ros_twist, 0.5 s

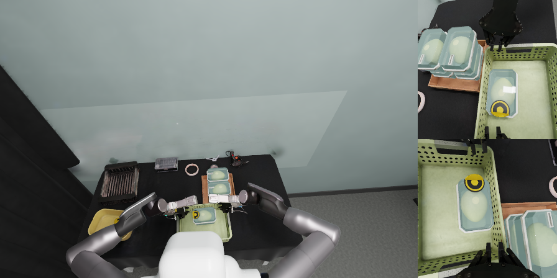R 422 -93 149, 25 52 -81, 97 -9 24, 11. L 416 90 150, 31 -50 -81, -95 -20 -25, 10. Camera -86 -53 1283, 67 0 -75, -4 -100 -3

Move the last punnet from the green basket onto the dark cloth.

right_twist: {linear: {x: -0.003, y: 0.001, z: -0.031}, angular: {x: 0.00, y: 0.01, z: 0.00}}
right_gripper: {position: 0.010}
left_twist: {linear: {x: -0.004, y: 0.001, z: -0.033}, angular: {x: 0.00, y: 0.01, z: 0.00}}
left_gripper: {position: 0.010}
